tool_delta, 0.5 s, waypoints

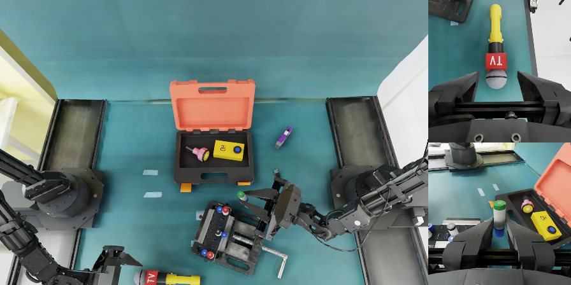R 69 703 167, -84 33 43, 41 -11 90, 15. L -223 804 -29, 64 77 -5, -6 -2 -100, 61. Camera 873, -2 91 42, 100 2 0

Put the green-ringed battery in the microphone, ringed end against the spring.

R501500500500500500485 L495495505504499500501
